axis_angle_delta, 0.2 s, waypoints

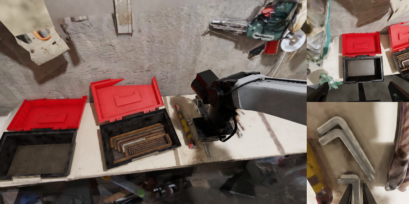R 298 -187 15, -2 -1 -100, 14 -99 1, 18. L 277 347 300, 47 -2 -88, -2 -100 2, 95. Camera 60 -13 555, 58 -1 -81, -2 -100 1

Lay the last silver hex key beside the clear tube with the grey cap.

right position: 0.0 0.0 0.5; rotation: -0.20 -0.08 0.98 0.8; gripper: 1.9
left position: 0.0 0.0 0.0
